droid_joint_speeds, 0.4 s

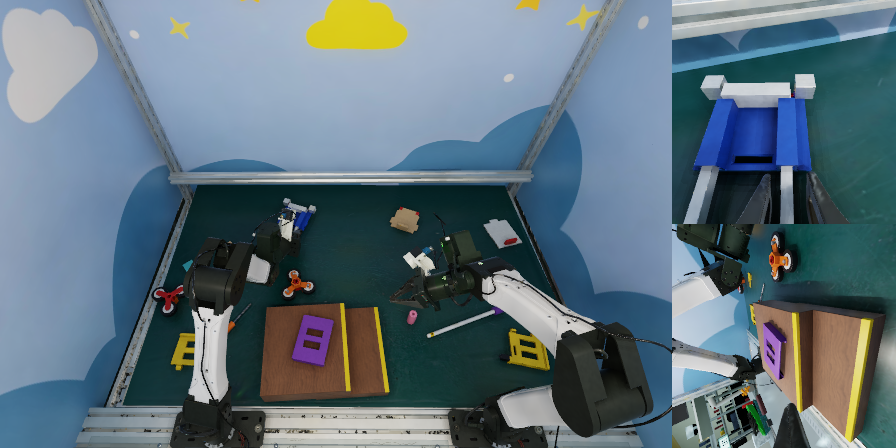R joints 17 81 51 -35 -55 31, 244 -91 158, 0 85 -53, -3 -53 -85, 0. L joints -11 131 63 45 9 4, 547 177 22, 87 -31 -39, -34 -94 0, 23. Camera -126 36 892, 63 1 -78, 0 -100 -1

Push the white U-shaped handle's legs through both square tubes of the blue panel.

[0.00, 0.00, 0.00, 0.00, 0.00, 0.00, 1.00, 0.00, 0.00, 0.00, 0.00, 0.00, 0.00, 0.75]
